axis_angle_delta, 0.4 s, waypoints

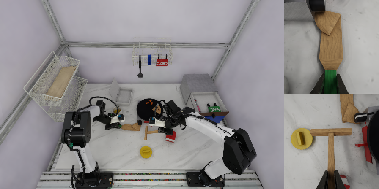R 241 -63 116, 4 45 -89, 99 -11 -1, 11. L 316 204 29, 0 -64 -77, -100 1 -1, 17. Camera -126 54 890, 65 -1 -76, 0 -100 1

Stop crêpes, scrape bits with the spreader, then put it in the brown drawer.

right position: 0.0 0.0 0.0; rotation: -0.81 -0.46 -0.36 0.6; gripper: 0.0
left position: 0.9 0.0 -0.1; rotation: -0.86 -0.49 -0.10 1.2; gripper: 0.0
